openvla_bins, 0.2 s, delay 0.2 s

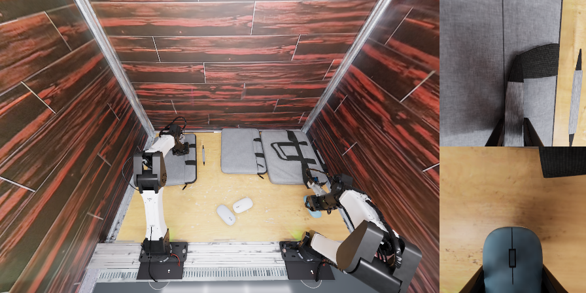R 459 289 718, -2 50 87, 100 -4 5, 56. L -220 40 941, 17 34 92, 97 -21 -10, 19. Camera 801, -1 -63 -78

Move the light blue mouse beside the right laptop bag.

145 132 132 128 133 135 138 128 128 128 128 128 128 0
